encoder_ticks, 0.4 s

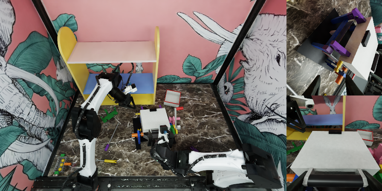R joints 76 76 36 6 62 37, 222 -40 180, 95 16 -26, 15 -99 -8, 84. L joints -14 123 121 -89 39 20, 371 103 191, -17 -61 -77, -49 -63 61, 40. Camera -112 36 878, 64 0 -77, -1 -100 0
2910,2916,2457,2117,2754,2469,84,1891,3448,3425,1032,2491,2280,40

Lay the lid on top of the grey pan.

2907,2924,2438,2163,2754,2459,43,1891,3448,3427,1032,2491,2280,40
